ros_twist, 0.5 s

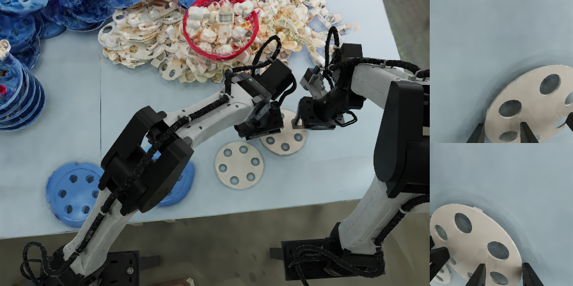R 313 -243 26, -3 35 -94, 3 -94 -35, 35. L 305 -150 22, -2 -30 -95, 9 -95 29, 34. Camera 34 -17 829, 29 -1 -96, -6 -100 -1

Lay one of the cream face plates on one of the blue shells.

right_twist: {linear: {x: 0.003, y: -0.002, z: 0.056}, angular: {x: 0.08, y: 0.00, z: 0.00}}
right_gripper: {position: 0.034}
left_twist: {linear: {x: -0.001, y: -0.001, z: 0.049}, angular: {x: -0.07, y: 0.00, z: 0.00}}
left_gripper: {position: 0.034}
